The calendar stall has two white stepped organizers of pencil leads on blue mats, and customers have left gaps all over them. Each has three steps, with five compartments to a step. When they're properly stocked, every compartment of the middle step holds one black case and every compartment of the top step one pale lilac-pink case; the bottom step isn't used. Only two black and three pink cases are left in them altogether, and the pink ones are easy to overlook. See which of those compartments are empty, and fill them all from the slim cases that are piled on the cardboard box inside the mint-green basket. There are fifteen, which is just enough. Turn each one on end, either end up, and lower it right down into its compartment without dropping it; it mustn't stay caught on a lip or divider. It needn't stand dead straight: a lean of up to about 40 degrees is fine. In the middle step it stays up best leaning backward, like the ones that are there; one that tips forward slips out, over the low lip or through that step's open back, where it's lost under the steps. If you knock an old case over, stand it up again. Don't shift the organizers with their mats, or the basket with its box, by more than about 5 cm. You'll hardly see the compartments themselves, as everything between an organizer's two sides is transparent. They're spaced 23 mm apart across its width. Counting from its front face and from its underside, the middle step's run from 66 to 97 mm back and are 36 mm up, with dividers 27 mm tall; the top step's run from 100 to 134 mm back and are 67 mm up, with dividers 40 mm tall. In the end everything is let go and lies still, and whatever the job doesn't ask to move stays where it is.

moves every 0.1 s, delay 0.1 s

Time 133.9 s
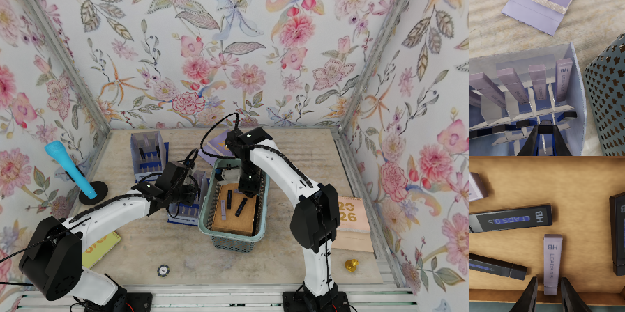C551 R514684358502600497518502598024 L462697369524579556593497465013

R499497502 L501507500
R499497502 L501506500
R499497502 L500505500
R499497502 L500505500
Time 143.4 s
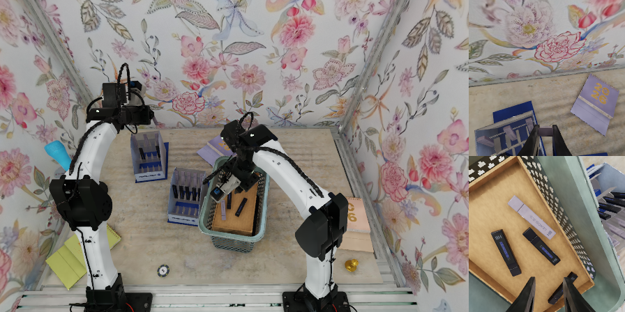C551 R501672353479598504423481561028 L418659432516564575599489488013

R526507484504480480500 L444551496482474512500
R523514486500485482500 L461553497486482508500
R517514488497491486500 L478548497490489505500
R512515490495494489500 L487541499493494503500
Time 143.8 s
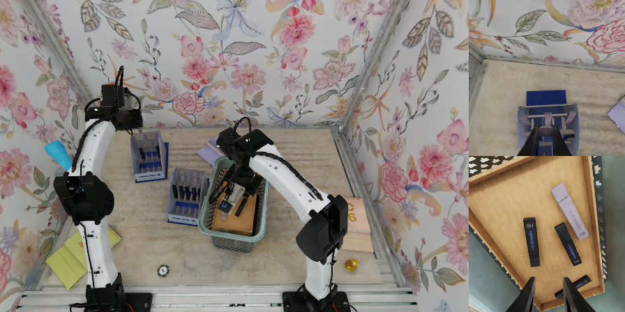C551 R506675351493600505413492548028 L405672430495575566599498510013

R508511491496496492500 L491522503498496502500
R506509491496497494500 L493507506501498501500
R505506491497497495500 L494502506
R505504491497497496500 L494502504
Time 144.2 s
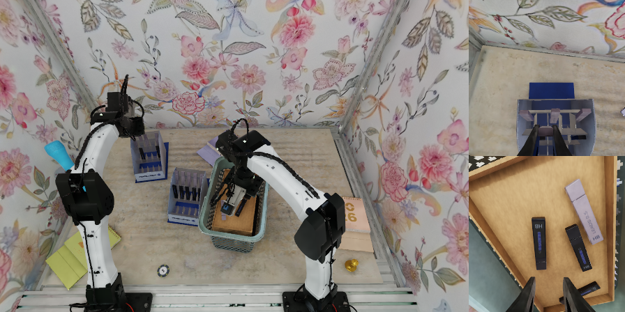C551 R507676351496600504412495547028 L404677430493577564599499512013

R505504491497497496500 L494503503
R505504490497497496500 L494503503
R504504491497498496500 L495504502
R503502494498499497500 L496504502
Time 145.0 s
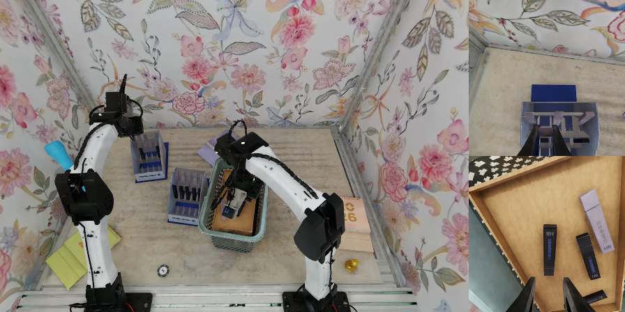C551 R509677349500600501411500545028 L403677430492576564599499513013

L500502501
hold
hold
hold
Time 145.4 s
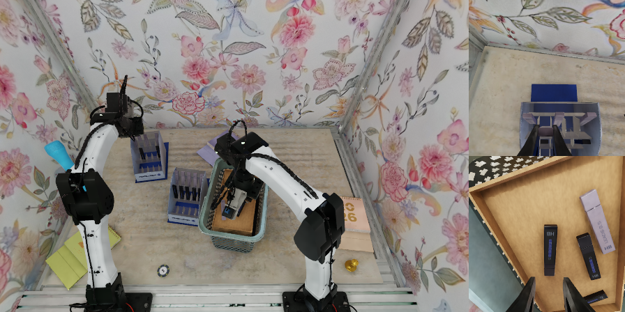C551 R509677349500600501411500545028 L403678431492577564599499513013

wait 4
R499501501 L500501500
R499503502 L500503499
R499507503 L500507499
R498511503 L500510498
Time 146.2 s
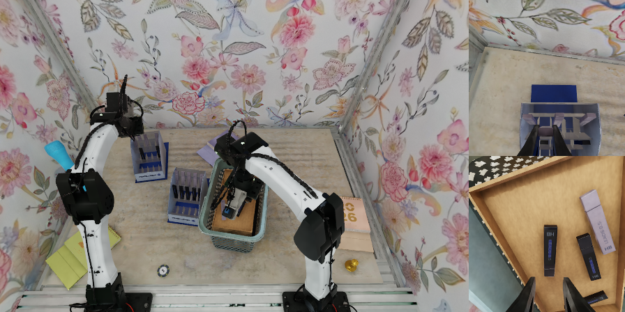C551 R509678349501600501411500545028 L403677431492576565599499513013

R498513504 L500515496
R498512505 L500514496
R498510504 L500511497
R499509503 L500507498
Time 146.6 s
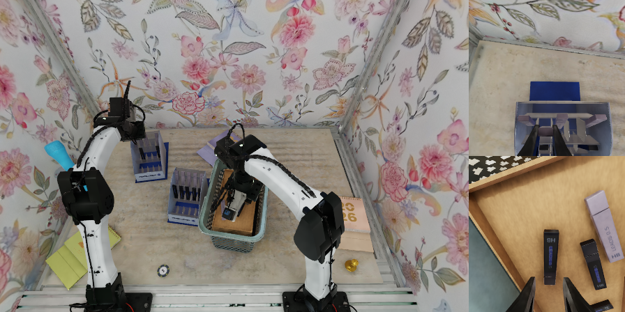C551 R508681349501600499411502545028 L403685431492578562599500513013

R499506502 L499506499503500500500
R499503502 L499505499503500500500
R499500502 L499501499504500500500
R500499502 L499500498504500500500
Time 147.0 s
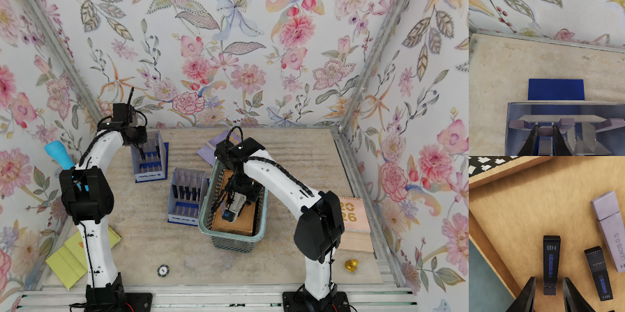C551 R509684349502600499411502545028 L403690431492578562599500513013

R500497502 L499500495
R500497502 L500501494
R500497502 L500501494
R500497502 L500501494
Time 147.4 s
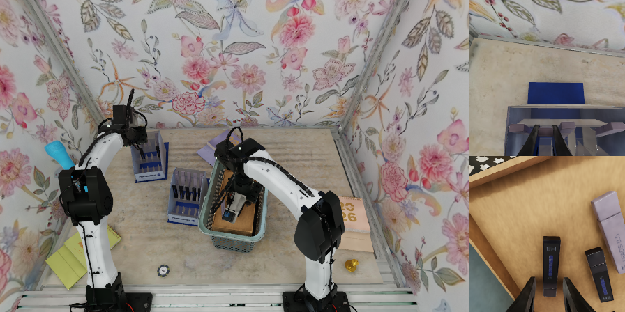C551 R509684349502600499411502545028 L403690431492576565599499513013

R500497502 L500501493
R500497501 L500501493
R500497500 L500501494
R501498499 L500501494
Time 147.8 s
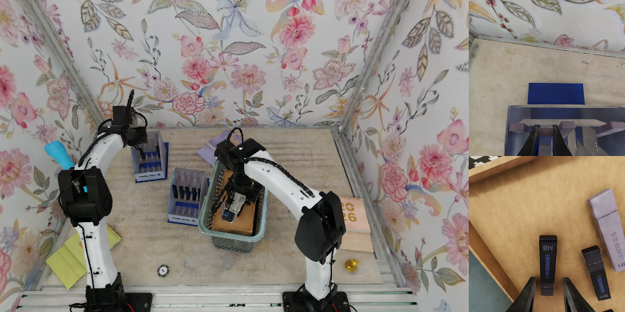C551 R508684349500600501411500545028 L403690431492575566599499513013

R501498499 L500502494
L500501494
L500501495
L500501496
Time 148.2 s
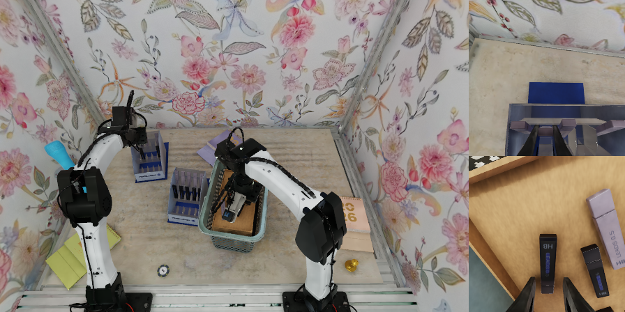C551 R508683349500600501411500545028 L402690431492575565599499513013

L501501497
L501502497
L501501498
hold
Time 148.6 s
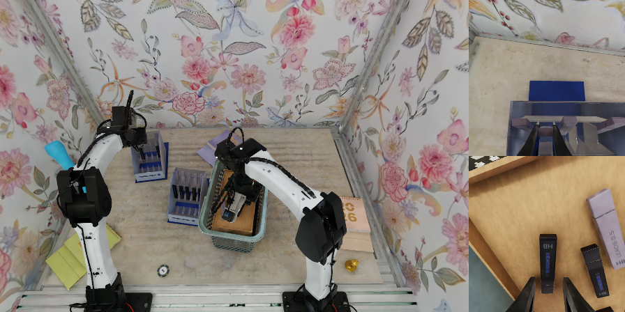C551 R508683349500600501411500545028 L402690430492576565599499513013

hold
hold
hold
R500500499500500499480 L501501500499500501514
R500500500500500499480 L500501500499500501509
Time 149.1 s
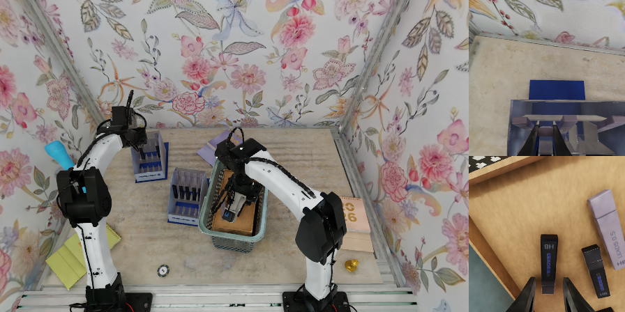C551 R508683349500600501411500545018 L402691429492577564599499513017

R500500500500500500491 L501500501500500500505
L501495507504500500500
L501493509505500500500
L501493509505500501500
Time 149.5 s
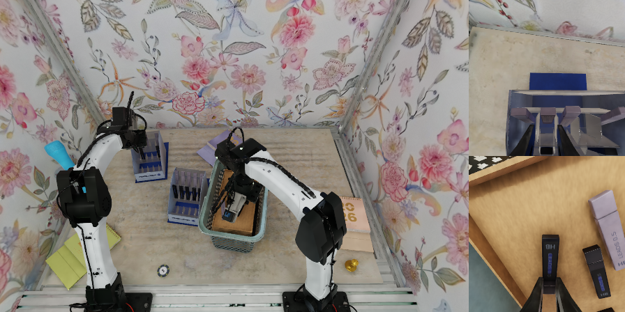C551 R508683349501600501411500545013 L402692428492579561599500513022

R500500501500500500505 L500494508504500500500
R500497501 L500492506503500500500
R500494501 L501490504
R498478502504500503500 L503478498502501500500
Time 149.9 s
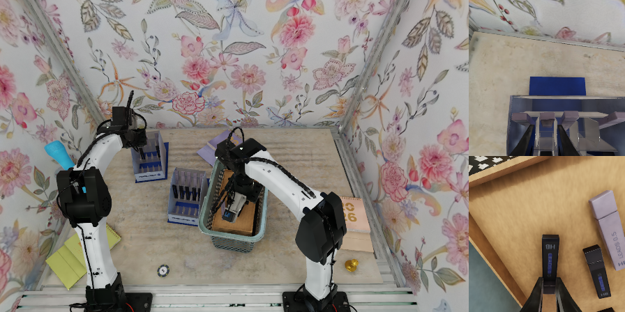C551 R508683349500600501411500545013 L402691429492577563599500513022

R498464502507500505500 L506467492501502500500
R494454504509504511500 L521462482501510497500
R492447504510508517500 L535455475502518495500
R481461508502518523500 L555456470505529492512
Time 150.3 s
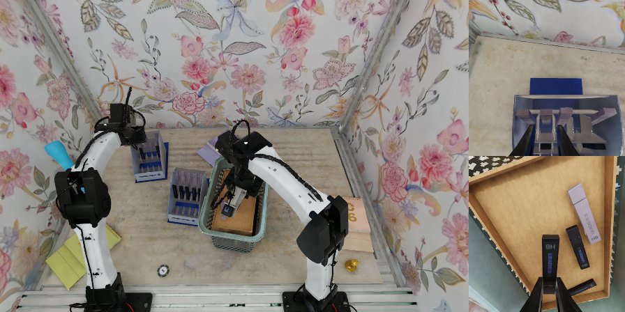C551 R507671351492599510412488546013 L404683427496576565600498509022

R470477512493525529500 L571466468505538490512
R461493519484531532500 L581477464505544488507
R454501524479533534500 L583481464507547487500
R450501530475533536500 L580477458510547486500
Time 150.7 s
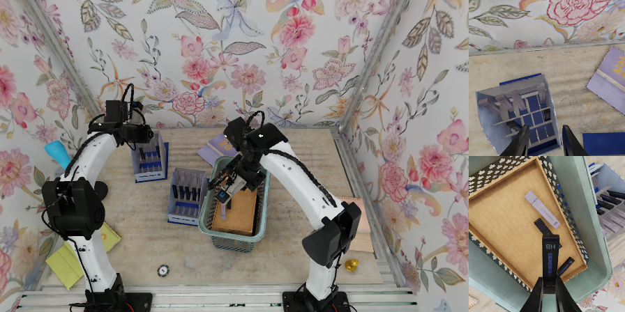C551 R501664353469595508432473568013 L424674418527572564596489473034

R449498533473532537500 L578468455514548486500
R453491534472530538500 L574460449517547484500
R455485533471528538500 L571456445519547483500
R461481532471524537500 L565456437520547482500
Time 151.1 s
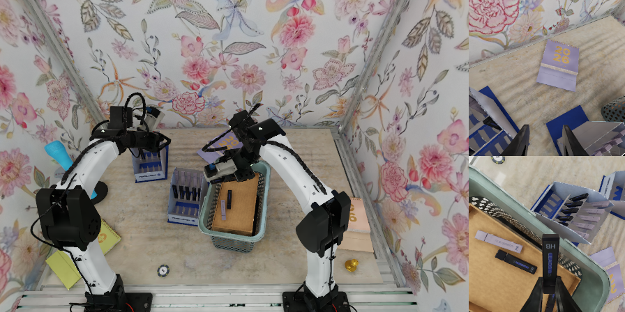C551 R491665362443582499467478592013 L444667404561559553573482434034

R465479531470520535500 L561456433521546481500
R472481526475514529500 L554457428522545480500
R477483521480510524500 L548457425522544479500
R482487513488505517500 L543462433520538480500
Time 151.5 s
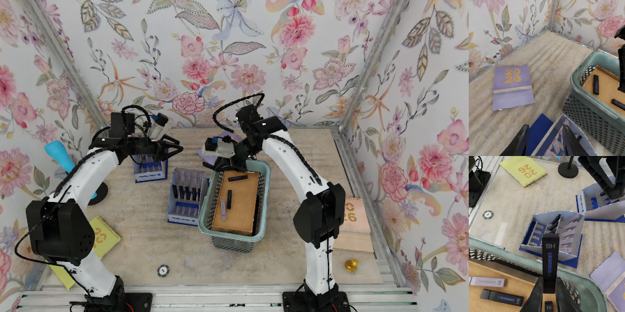C551 R484661369424564494490497599013 L459657386587539531538488408034

R486490509493502513500 L539468441517533482500
R489494508496501509500 L537479459512523487500
R492497508498500507500 L536488474507515491500
R493499509499500506500 L528493485504509494500
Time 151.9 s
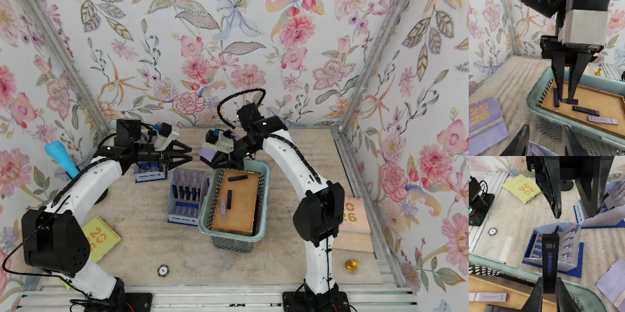C551 R483659369420559493492501600013 L471651374596524513514499401034

R493500508499500505500 L521495491501505496500
R495501508499500504500 L511495494500503497500
R496503506 L507497495499502498500
R496503504 L507498493498503498500
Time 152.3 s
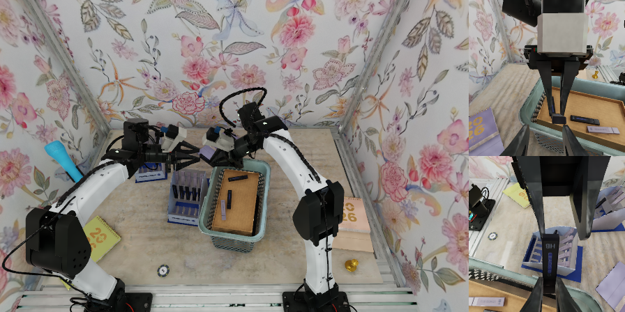C551 R482658371417555493493502600013 L475650374597522512512501401034

R497503502 L507498492498504498500
R499502501 L507498491498504498500
L506499491498504498500
L503500493498503499500
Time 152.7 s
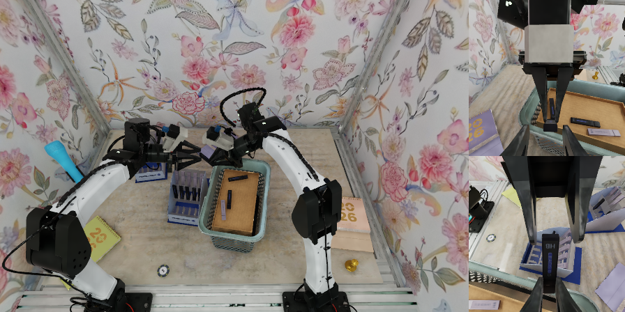C551 R481659372416554493493503600013 L476650373597521510511501401034

R501499498 L500501495
R501498498 L500500496
R501498498 L499501497
R501498498 L499501498
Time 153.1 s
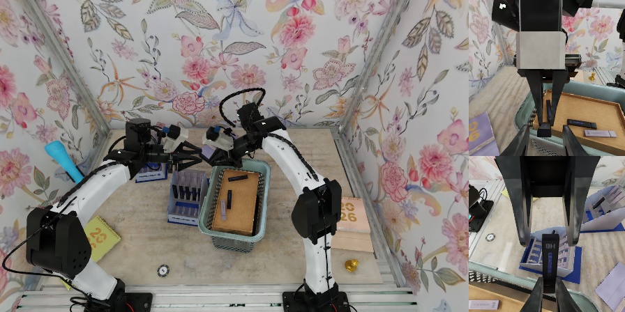C551 R481659372417555493493502600013 L476650372598520509509500400034

R501498498
R501497498
R501497498
R501497498
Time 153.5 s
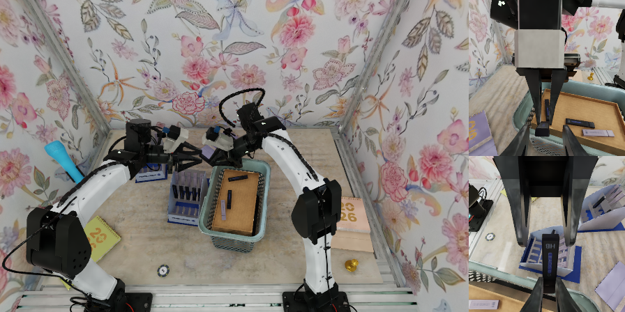C551 R481659372417556493493502600013 L476650372598520508509498400034

R500497498
R500497499
R500497499
R500497499
R501498499
hold
L500500501
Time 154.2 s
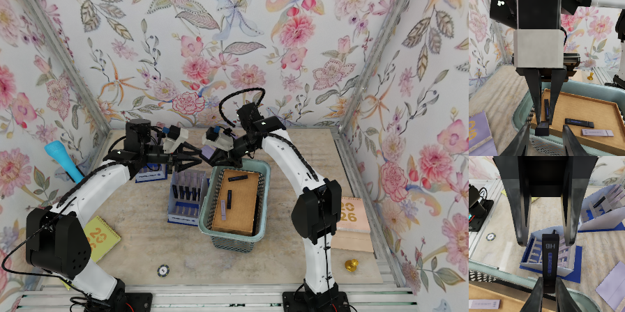C551 R481659372417556493493502600013 L476650371598520508509499400034

L501501502
L501502503
L502503504
L502503504
L502504505
L502504504
R500502500 L502504504
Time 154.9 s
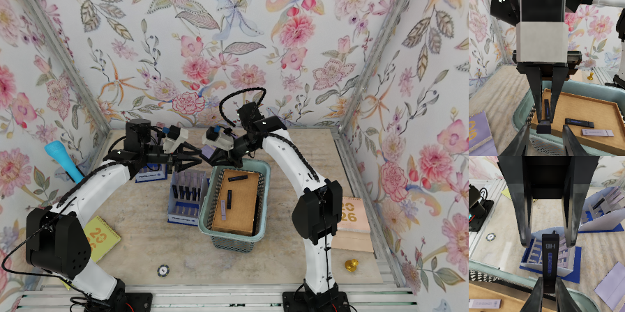C551 R481658372417555493493502600013 L476650371598520508509499400034

R500502501 L502504504
R500502500 L502504504
L502504504
L502505504
L502505503
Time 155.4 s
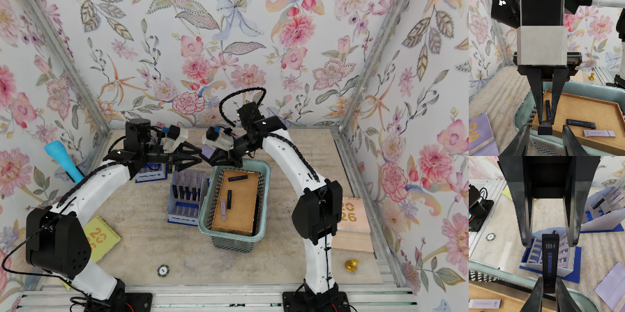C551 R481658372417555493493502600013 L477649372598520508508501400034

L501505503
L501504502
L500502501
hold
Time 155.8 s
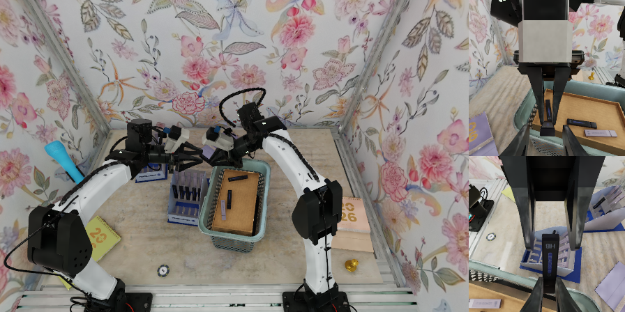C551 R481659372417555493493502600013 L477651372598520508508500400034

hold
L500500501500499500475
L500500500500500500475
L500500500500500500488
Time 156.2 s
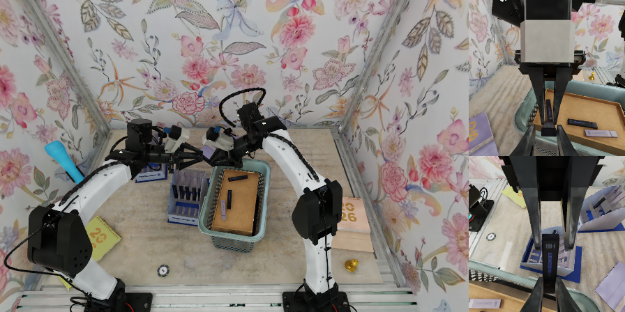C551 R482659372417556494493501600013 L477651372598520508508499400013

hold
hold
hold
R499500499500500500522
R499500499500500500522
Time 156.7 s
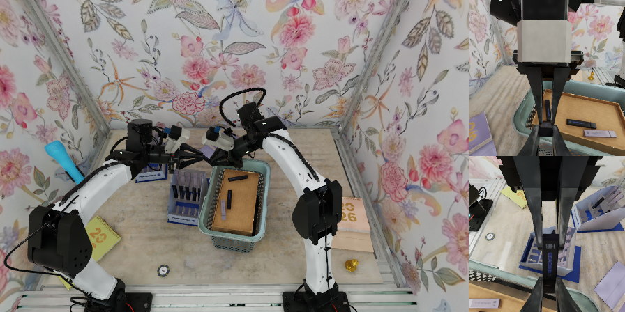C551 R482659372417556494493501600020 L477651372598520508509499400012

R499500500500500500514
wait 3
R504496501
R508493501
R512492499497502498500 L495498499
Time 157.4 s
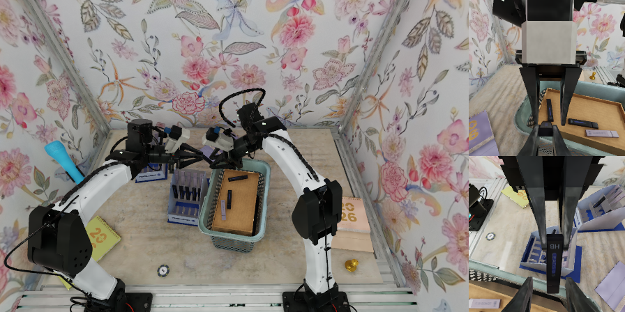C551 R482659371417556493493502600034 L477651373597521509509499400013

R514489496494504496500 L490498499
R511494491488509491490 L481500508497495502500
R507503487482513487490 L473501518494490505500
R504511483478517482495 L467506538489479510500
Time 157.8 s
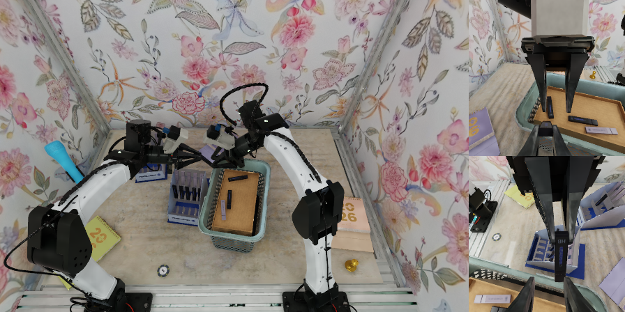C551 R484657369420559492498511599025 L473652374597522512513496401013

R501512479477520480500 L465513554486470515500
R501510478478522479500 L460524562481462518500
R504509480479524479500 L454530564478457519500
R507508482481525479500 L443531562478453519500
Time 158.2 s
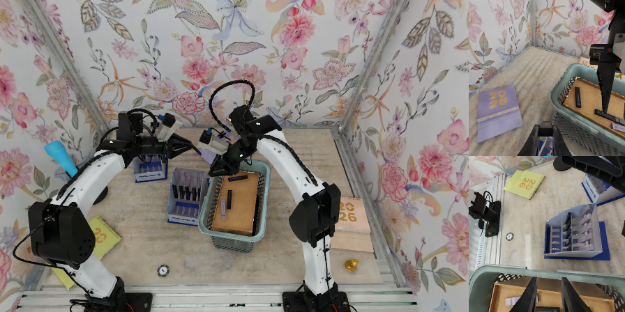C551 R481661361430571489518532593024 L464655391585539536543489410013

R508508483483526478500 L436528559479450518500
R509507483485527478500 L428525552481449517500
R510506483486528478500 L423523547483448517500
R513507483488529478500 L417520539485447516500
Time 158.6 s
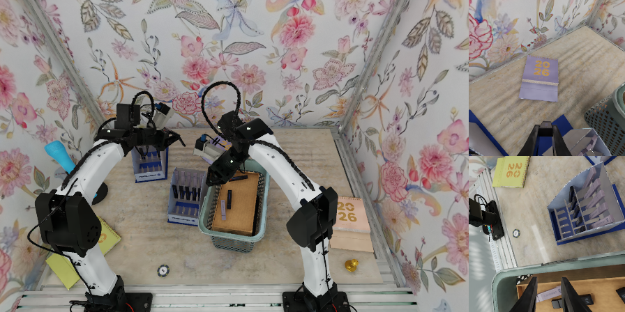C551 R481664354444582489544541580024 L447663408554560559580486441013

R515508484490530478500 L413517533487447516500
R516509485492532478500 L410512524490447516500
R518512484492533478500 L408508518492447517500
R520514485494534478500 L415509509494452516500
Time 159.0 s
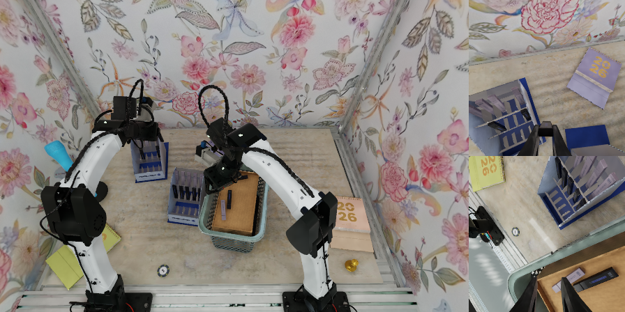C551 R482666347457590493570537561024 L424667418512572568599496486013

R521514487495534478500 L423511504496457514500
R522512488498534478500 L441522498498469511500
R522510490500534479500 L456530498499479508500
R523511491502533480500 L469535498500487505500
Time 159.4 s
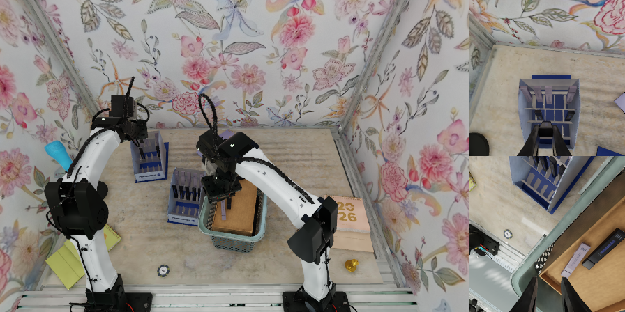C551 R485669341473596498590525536024 L407674419483575564598507518013

R524511492504532481500 L476531500502491503500
R522516497503525482500 L479521504505494502500
R519520501501519483500 L480515506507495502500
R515521505500513486500 L482506506507496502500
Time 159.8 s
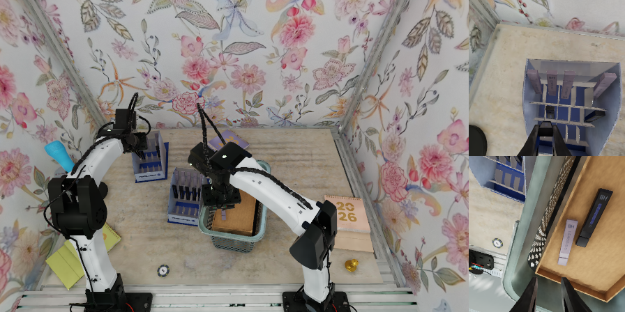C551 R488672337487599503598513514024 L403687417479577560597509522013

R512522506499508487500 L485500506507497502500
R510520505499505489500 L489493506506497502500
R508518505500503490500 L491491504505498502500
R508515504500502491500 L492491503504498502500
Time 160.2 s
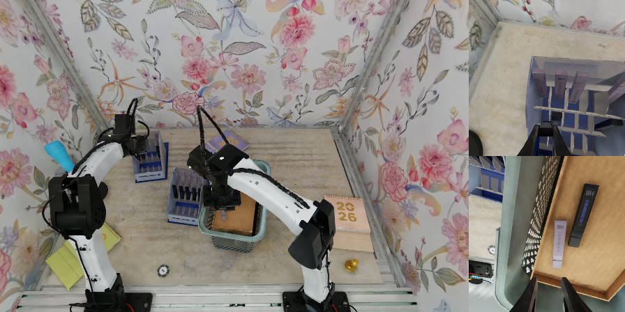C551 R489674338491600503599509508024 L401690418479576562597509523013

R507513505500501492500 L492492501503498502500
R507513505500501492500 L492493500503498502500
R507513505500501492500 L492493500503498502500
R506511504500501493500 L492493500502498502500
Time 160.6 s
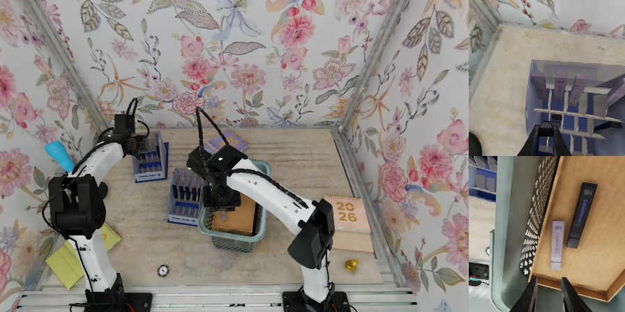C551 R490676338494600503600506507024 L401690418478575562597508524013

R505507503500500495500 L494491500502498502500
R504503501 L496491500502499502500
R502500500 L499491501
L500492501
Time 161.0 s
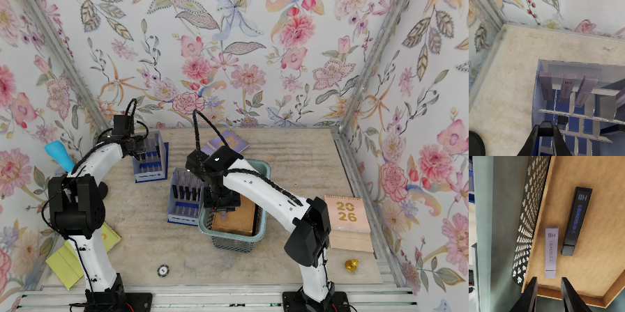C551 R491678339498600503600501507024 L399689418476574563596510525013

L500494500
L501496500
hold
hold
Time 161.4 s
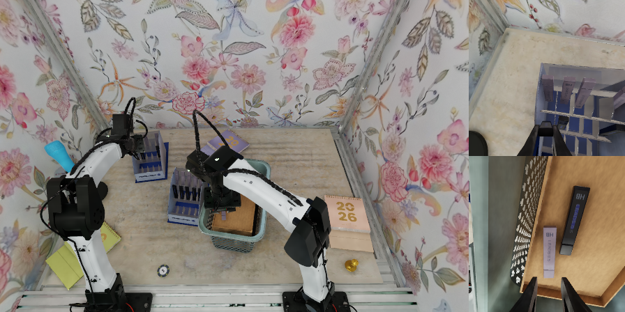C551 R491678339499600503600501507024 L399688418476573563596510525013

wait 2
R499502500 L501502501
R499504500499500500500 L501503501
R498509500497501500500 L501508501
R498513500496501499500 L501512501
R498514499496501500500 L501517501
R498513499497501501500 L501521499
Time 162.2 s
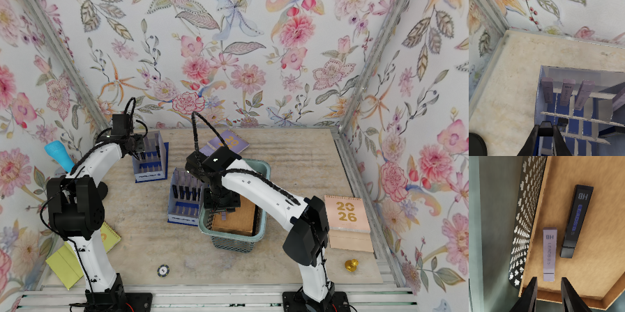C551 R491680338501600501600499507024 L399688419476572564596510525013

R498509499 L501523499
R498505499 L502523499497500499500
R497501500500500503500 L502523500493500499500
R497498501500500503500 L502524501490500498500
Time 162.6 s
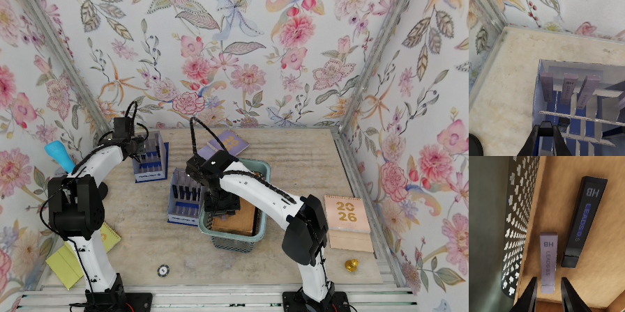C551 R492684338503600499600497507024 L399691419476573564596510525013

R497496501500500504500 L502525502489500498500
R497496501500500504500 L502528500488500498500
R497496501500500503500 L502529496489500498500
R497497501501500503500 L502527495490500498500
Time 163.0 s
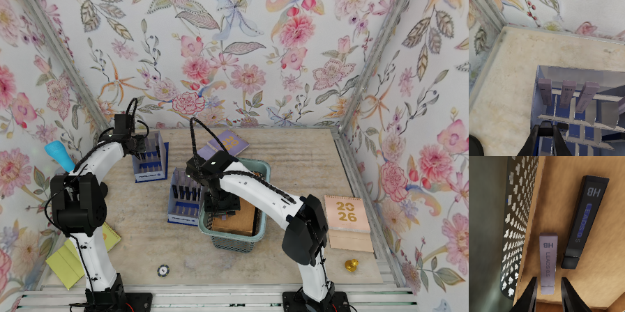C551 R492684338502600498600498507024 L399691420476575561596511525013

R498497501501500503500 L502525495492500498500
R499497501 L502523497493500498500
R501497500 L502522498494500498500
R503497500 L502520498495500498500
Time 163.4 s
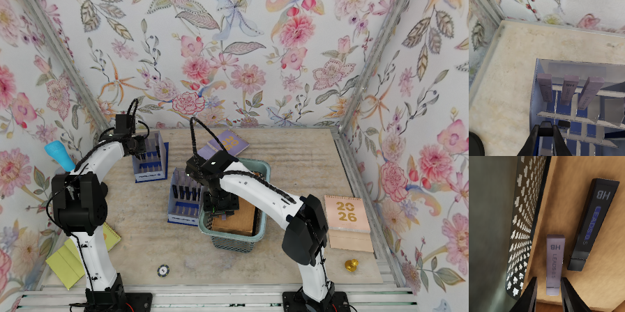C551 R490684338500600498600500507024 L399694419476577558596512525013

R503497499 L502513498497500498500
R502497499 L501504499
R501498500
hold
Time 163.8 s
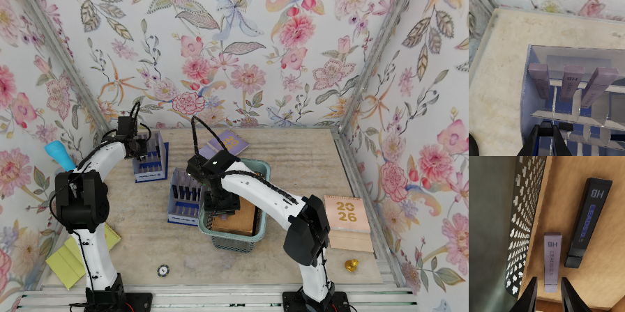C551 R491683338499600499600501507024 L399697419477579556596511524013

hold
hold
R500500500500500499484 L500500500500500500507
R500500500500500499484 L500500500500500500507
R500500500500500499492 L500500500500500500505
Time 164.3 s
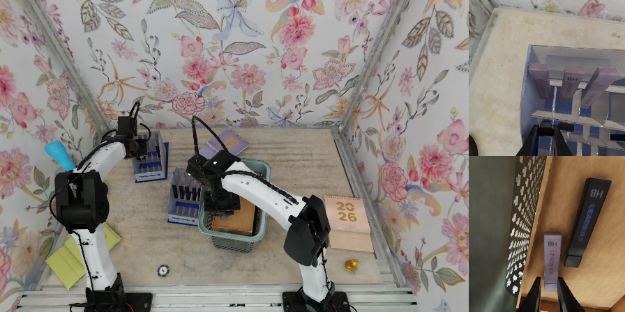C551 R491683338499600499600501507013 L399697419477580556596511524018

hold
hold
hold
R500497500500500500505 L500498499
R500494501 L500496499
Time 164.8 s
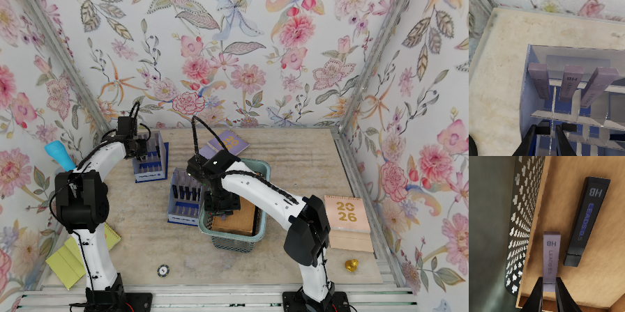C551 R491683338500600499600501507013 L399697419477580556596511524019

R498478502504500504500 L500488497
R498464502507500508500 L501480495
R496453504509495514500 L506462493501501500500
R495447505510491518500 L510444491502502499500
